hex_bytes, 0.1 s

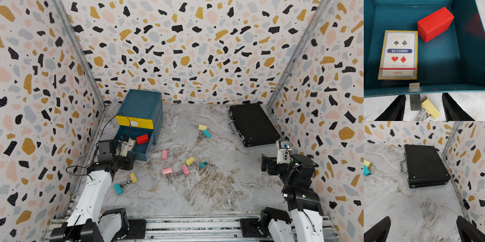R 417 664 385, 13 46 88, 99 -16 -5, 89. L -232 756 418, 16 77 62, 98 -5 -18, 50. Camera 874, 2 75 66, 100 -3 0

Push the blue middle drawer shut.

8008008008008008000008427F78498048AA80170A
